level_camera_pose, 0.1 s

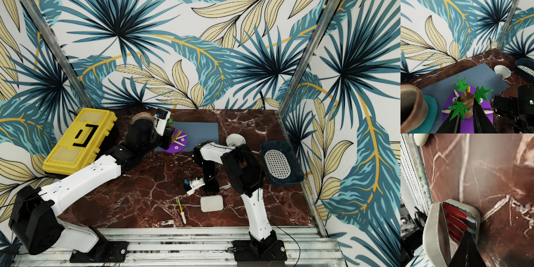R 67 867 318, 9 82 -56, -8 57 82, 0. L -108 609 507, 46 36 81, 87 1 -49, 15. Camera 882, 2 78 62, 100 -2 0
R517717329509582444492557582000 L473652377546536581587501451015

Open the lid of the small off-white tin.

R517717329508582444492557582000 L473652377546536581587501451000
